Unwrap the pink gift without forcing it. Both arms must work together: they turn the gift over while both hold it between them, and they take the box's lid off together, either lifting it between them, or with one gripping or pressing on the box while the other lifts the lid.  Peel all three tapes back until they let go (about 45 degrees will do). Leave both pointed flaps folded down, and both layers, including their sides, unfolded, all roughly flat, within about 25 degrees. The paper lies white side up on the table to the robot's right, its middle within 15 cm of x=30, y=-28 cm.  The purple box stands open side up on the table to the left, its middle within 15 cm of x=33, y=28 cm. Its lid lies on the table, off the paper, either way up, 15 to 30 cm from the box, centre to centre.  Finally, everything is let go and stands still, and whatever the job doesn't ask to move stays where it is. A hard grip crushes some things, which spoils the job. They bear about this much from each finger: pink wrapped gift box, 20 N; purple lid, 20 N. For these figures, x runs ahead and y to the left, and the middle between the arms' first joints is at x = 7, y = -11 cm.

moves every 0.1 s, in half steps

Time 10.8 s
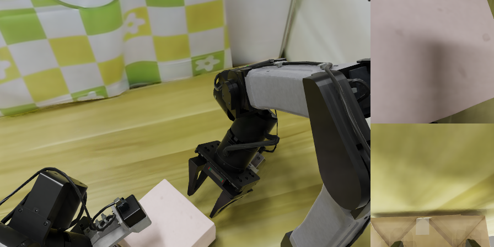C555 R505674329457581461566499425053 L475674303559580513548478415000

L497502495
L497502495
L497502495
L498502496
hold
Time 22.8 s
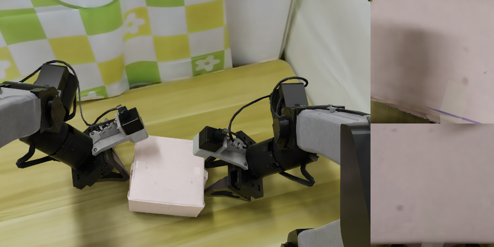C555 R507673340423564503504500600053 L471671340563578498527476407000

R538502491498496496500 L464506498501504523514
R543486491497496495500 L467482498504512541508
R541472494498496493493 L470464497506516556509
R542462498500494492493 L468460490507520568500
R544462493501494490493 L462470477504518573509
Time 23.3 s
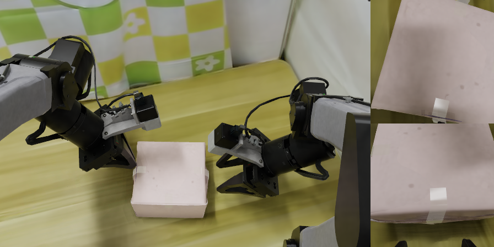C555 R513669340423564503504501600046 L475663343553585497519485403013

R546464490499494489500 L453478474503516578507
R546466488496494486495 L452486476503516581510
R545468486495494485500 L451492480506516580506
R535478485496494486500 L444506485502508569500
R533482484495494488500 L441520488501504568507
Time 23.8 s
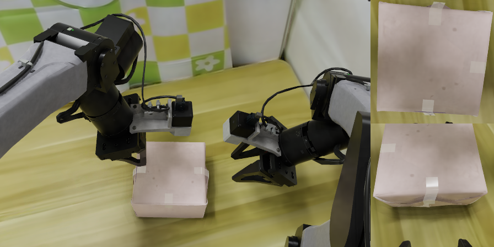C555 R519663341425566504504499600041 L479655341528596497506495400025

R532484483495494488500 L442528493501500565507
R535482488495496488500 L449526497503502562500
R531484490495496488500 L449520500504500555500
R523490489497496489500 L446520503506498554506
R516496488495496490500 L449522506506498554506
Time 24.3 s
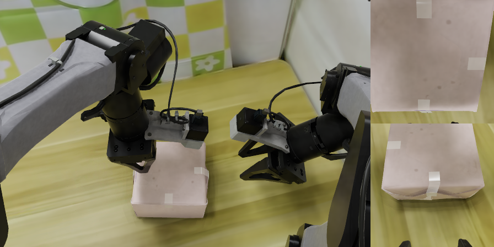C555 R522660340426568503503499600041 L480657340512599496500496400034

R515498489495496490500 L455522505507500555500
R516500491495496490500 L456522507507502555500
R515500492497496492500 L451518507508500551500
R514500494498498493500 L444514509508496545500
R510500495 L441510509508494539500
